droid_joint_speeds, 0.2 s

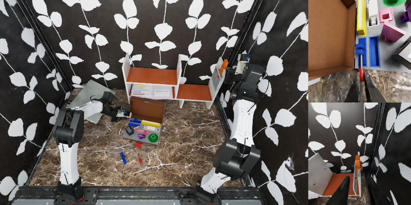R joints -24 95 98 -13 -20 -3, 492 -457 410, 98 -7 -16, -7 -100 -1, 39. L joints -12 125 89 -36 37 89, 440 109 37, 11 -65 -75, -94 18 -30, 12. Camera -131 -64 882, 65 -1 -76, 0 -100 2

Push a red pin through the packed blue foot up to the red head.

[0.00, 0.00, 0.00, 0.00, 0.00, 0.00, 0.58, 0.00, -0.01, -0.01, 0.00, 0.00, 0.00, 1.00]
